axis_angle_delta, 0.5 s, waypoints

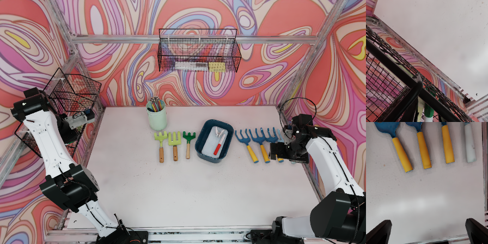R 278 -356 176, 22 -4 -97, -18 -98 0, 96. L 314 486 290, 31 3 -95, -77 -58 -27, 26. Camera -123 67 899, 64 -1 -77, -1 -100 0

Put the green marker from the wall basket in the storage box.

right position: 0.0 0.0 0.0; gripper: 9.6
left position: -0.3 0.3 -0.7; rotation: -0.09 0.95 0.31 2.0; gripper: 2.6
